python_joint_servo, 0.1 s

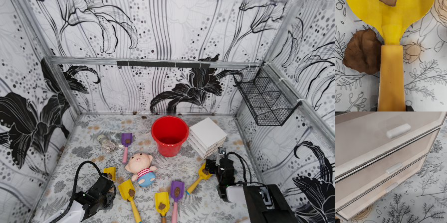R joints 2 88 17 43 9 3, 357 -318 70, 87 -12 -48, -12 -99 4, 93. L joints -26 61 20 -32 -7 -28, 181 250 20, 32 2 -95, 3 -100 -1, 24. Camera -59 -12 893, 68 -4 -73, -3 -100 3
right.servo_j([0.041, 1.540, 0.304, 0.744, 0.156, 0.047])
right.gripper.move(0.093)
left.servo_j([-0.459, 1.067, 0.357, -0.567, -0.127, -0.487])
left.gripper.move(0.024)

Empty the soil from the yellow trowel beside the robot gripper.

left.servo_j([-0.483, 1.048, 0.520, -0.814, -0.128, -0.532])
left.gripper.move(0.000)
